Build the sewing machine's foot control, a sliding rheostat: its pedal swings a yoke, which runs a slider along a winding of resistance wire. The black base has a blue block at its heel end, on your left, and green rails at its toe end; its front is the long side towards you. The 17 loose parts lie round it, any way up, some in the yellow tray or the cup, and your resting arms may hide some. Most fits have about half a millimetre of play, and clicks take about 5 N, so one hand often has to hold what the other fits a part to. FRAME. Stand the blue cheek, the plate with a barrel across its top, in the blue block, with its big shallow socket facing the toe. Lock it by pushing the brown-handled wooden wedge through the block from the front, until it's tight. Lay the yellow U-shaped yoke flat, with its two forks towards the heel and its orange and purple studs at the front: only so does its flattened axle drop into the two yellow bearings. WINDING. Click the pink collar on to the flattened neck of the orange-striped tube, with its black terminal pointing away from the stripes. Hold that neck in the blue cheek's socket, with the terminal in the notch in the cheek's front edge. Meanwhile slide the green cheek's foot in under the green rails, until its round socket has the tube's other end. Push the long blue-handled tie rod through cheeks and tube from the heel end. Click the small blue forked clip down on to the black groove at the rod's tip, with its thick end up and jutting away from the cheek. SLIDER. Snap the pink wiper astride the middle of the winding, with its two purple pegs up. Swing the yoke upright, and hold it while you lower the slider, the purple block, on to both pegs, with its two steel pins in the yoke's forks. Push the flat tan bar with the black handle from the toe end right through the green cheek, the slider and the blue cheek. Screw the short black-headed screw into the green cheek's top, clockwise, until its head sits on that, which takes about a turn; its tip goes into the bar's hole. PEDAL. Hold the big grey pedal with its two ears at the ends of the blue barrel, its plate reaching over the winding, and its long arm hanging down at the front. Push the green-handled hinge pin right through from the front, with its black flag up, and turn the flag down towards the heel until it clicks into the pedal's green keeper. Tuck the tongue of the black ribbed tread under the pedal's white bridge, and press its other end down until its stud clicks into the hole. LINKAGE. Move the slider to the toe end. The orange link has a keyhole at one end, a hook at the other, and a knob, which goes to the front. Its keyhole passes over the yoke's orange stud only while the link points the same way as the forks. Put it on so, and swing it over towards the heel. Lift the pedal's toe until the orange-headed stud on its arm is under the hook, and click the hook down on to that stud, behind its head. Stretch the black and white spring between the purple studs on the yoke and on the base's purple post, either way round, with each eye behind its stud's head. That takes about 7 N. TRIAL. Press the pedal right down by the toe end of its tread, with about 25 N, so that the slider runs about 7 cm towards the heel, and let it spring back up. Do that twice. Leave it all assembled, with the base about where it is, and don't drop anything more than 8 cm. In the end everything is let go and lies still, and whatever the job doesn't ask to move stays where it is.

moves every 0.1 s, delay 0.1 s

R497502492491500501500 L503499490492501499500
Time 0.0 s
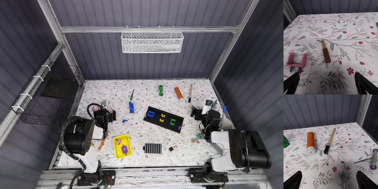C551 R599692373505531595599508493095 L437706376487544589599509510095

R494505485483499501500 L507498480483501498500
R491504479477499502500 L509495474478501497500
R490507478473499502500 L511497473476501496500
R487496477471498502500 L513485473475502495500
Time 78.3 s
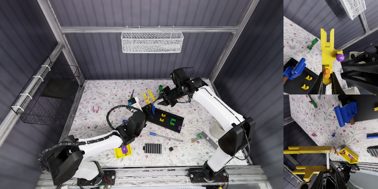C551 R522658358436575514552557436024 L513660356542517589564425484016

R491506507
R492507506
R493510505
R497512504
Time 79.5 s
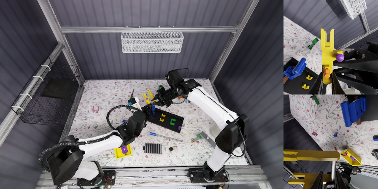C551 R517661360434574514553559439024 L513660356542517589564425484016

R503509502499502498500
R503508502
R502506501
R501502501
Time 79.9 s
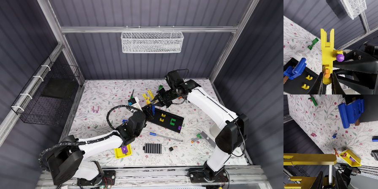C551 R517663360435575514553558438024 L513660356542517589564425484016

hold
hold
hold
hold
R500500500500500500476
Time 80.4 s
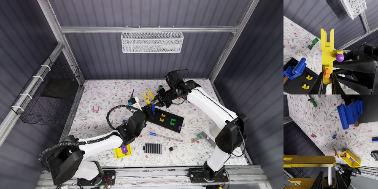C551 R517663360436575515553557437024 L513660356542517589564425484016

R500500500500500500476
R500500500500500500492
R500500500500500500495
R500500500500500500495
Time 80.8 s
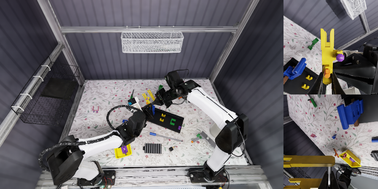C551 R517663360436575515553557437007 L513660356542517589564425484016

R500500500500500500495
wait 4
L500500500500501500514
L500500500500501500510
L500500499500501501508
hold
hold
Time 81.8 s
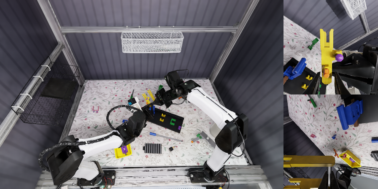C551 R517663360436575515553557437007 L513660356542517589564425485026

hold
L496501492499500501500
L493501487
L490500483499499502500
L491503486
L491505489498498502500
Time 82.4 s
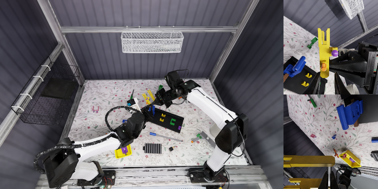C551 R517663360436575515553557437007 L512658353543517589564425483025

L491507491498498502500
L492506490
L492504490
L493503490499498500500
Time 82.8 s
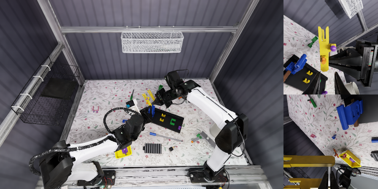C551 R517663360436575515553557437007 L511658350544517588564425483025

L492504490
L493505492
L493506495
L494506498
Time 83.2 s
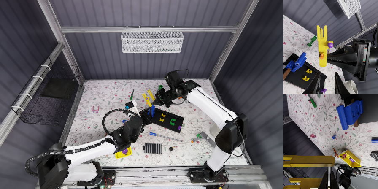C551 R517663360436575515553557437007 L510657348544517588564425483025

L494507498
L495507498
L495506498
L496505499
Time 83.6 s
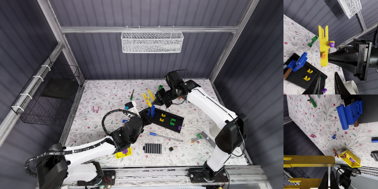C551 R517663360436575515553557437007 L510657347543517589564425484025

L497503500
hold
hold
hold
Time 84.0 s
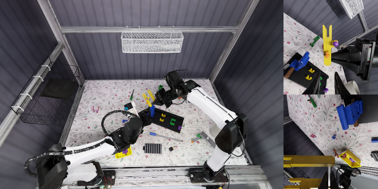C551 R517663360436575515553557437007 L509658347542518589565425485025

hold
L499507490502502508500
L498515481503504517500
L501521477504506523500
L504523481505507526500
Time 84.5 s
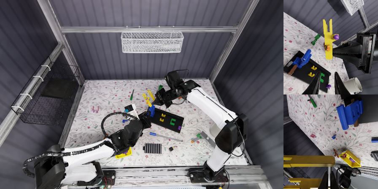C551 R517663360436575515553557437007 L509661343543520588569430482025

L505526485505507527500
L505529486505508528500
L506530486505508528500
L507531486506508528500
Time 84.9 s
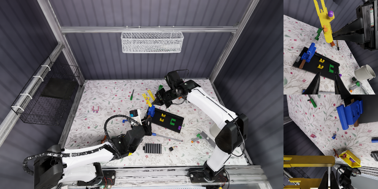C551 R517663360436575515553557437007 L510667337545527585581448473025

R503505486502498499494 L507529487506508526500
R506510473503496498494 L506527489506507525500
R507510466505494498494 L504521492505506521500
R510505468508493496494 L504520492505506519500
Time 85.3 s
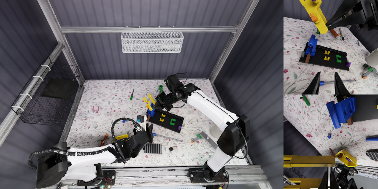C551 R519668354437577511555554436007 L513675332546533583588469464025

R514505473511493494494 L503520492505506519500
R519510473511493491494 L504521491505506519500
R529515485511494486494 L506524489505507520500
R537515498513495481494 L506526488505508520500
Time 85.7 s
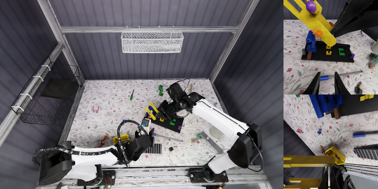C551 R523672343441580511563554444007 L515680329546537581589485457025

R531511506511496484494 L504521491503506516500
R535511512510497481494 L501513496503503510500
R539510519510497479494 L500505500502501506500
R544510525509496475494 L500504501502500504500
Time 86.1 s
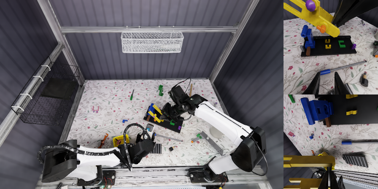C551 R530675343452586516572549451007 L516685326546541579587497451025

R544510530509496473494 L500503501501500503500
R539516532506495472494 L500503501501500503500
R537522530503495472494 L501503501
R526531526498496474494 L501502501
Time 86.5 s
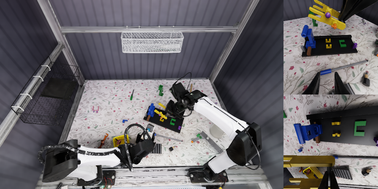C551 R541679352471593521583535457007 L516686326545541579587499451025

R517536522495497476494
R511531516495498481494 L501498501
R506531513495500484494 L501497501
R501527510495500487494 L501497500
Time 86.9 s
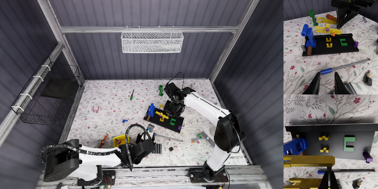C551 R545691358489598514589516457007 L516687326544542579587501451025

R497525510495500488494 L501497500
R498523509495501490494 L501497500
R501516506497501491494 L501497500
R502512504498501493494 L501497500
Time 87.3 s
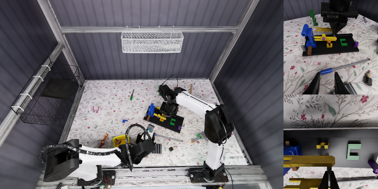C551 R542700361497600509590506457007 L515687326544542579587501451025

R501510503499501494494 L501497500
R501509503499500495494 L501497500
R501510504499500495494 L501498500
R501509505499500495494 L501497500
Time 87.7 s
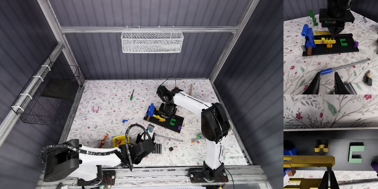C551 R541703361499600507590504457007 L515687326544542579587501451025

R500509505500500495494 L501498500
R499508504500500495494 L501498500
R500507504500500496494 L501498501
R502504503500501496494 L501498501
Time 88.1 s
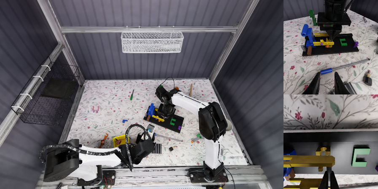C551 R540706362499600506590503458007 L516687326544542579587501451025

R503502504500501496494 L501498501
R504501503500501496494 L501498501
R504501503500501496494 L501498501
R504502502500500496494
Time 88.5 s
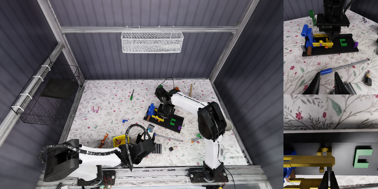C551 R540706362499600506590503457007 L516686326544542579587501451025

R504502502500500496494
R504501501500500496494
R504501500500500496494
R503500499
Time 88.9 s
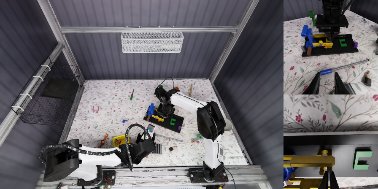C551 R540707363501600507590502457007 L516686326544541579587501451025

R502500498
R501500499
hold
hold
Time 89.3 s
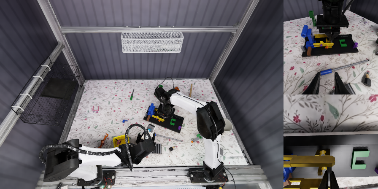C551 R541707363503600507590500457007 L516686326544541579587500451025

hold
R498500500500501501508
R496501501
R494501501
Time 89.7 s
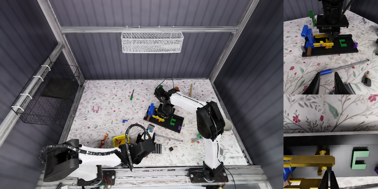C551 R541707363504600507590500457007 L516686326544541579587500451025

R493501502
R493501502
R493501502
R495501501
